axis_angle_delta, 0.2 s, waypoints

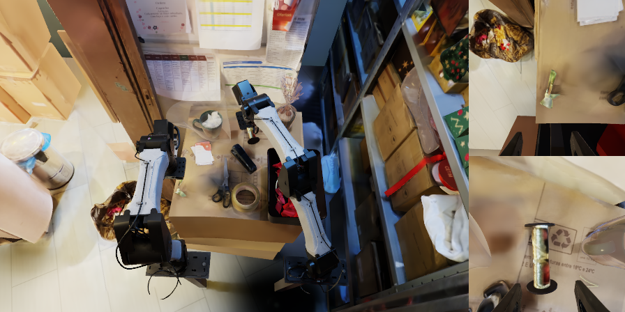R 517 1 131, 47 -4 -88, 26 -95 19, 50. L 264 263 146, 13 4 -99, 0 -100 -4, 46. Camera -122 42 979, 49 2 -87, 5 -100 1

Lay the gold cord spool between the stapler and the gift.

right position: -0.2 0.2 0.7; rotation: 0.43 -0.80 0.42 0.7; gripper: 5.0
left position: 0.0 0.0 0.0; gripper: 4.6
